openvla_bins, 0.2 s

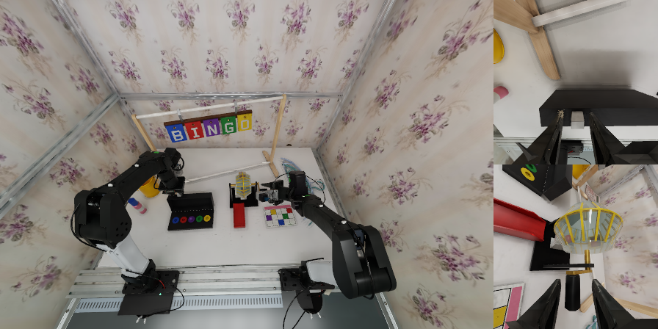R 80 118 756, -72 -5 69, -5 -99 -12, 44. L -329 138 765, -1 65 76, 100 -5 6, 38. Camera 791, 1 -64 -77

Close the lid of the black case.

128 128 128 128 128 128 125 128 127 127 128 128 128 88
